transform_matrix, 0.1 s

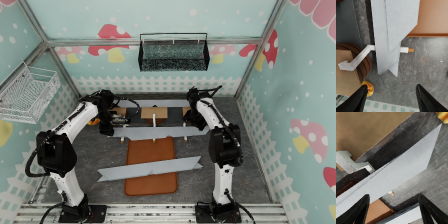R 411 -222 114, 9 -2 -100, -55 -84 -3, 77. L 389 225 132, 16 1 -99, -99 -3 -16, 78. Camera -119 -75 894, 63 0 -78, 0 -100 0
right matrix: 0.832 -0.548 0.088 0.411 -0.549 -0.836 -0.023 -0.222 0.086 -0.029 -0.996 0.114; gripper: 0.077
left matrix: 0.026 -0.987 0.158 0.389 -1.000 -0.026 0.006 0.225 -0.002 -0.159 -0.987 0.132; gripper: 0.078

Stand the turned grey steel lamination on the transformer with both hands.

right matrix: 0.980 -0.141 0.141 0.414 -0.142 -0.990 -0.004 -0.214 0.140 -0.017 -0.990 0.130; gripper: 0.078
left matrix: 0.060 -0.986 0.156 0.390 -0.998 -0.058 0.019 0.194 -0.010 -0.157 -0.988 0.132
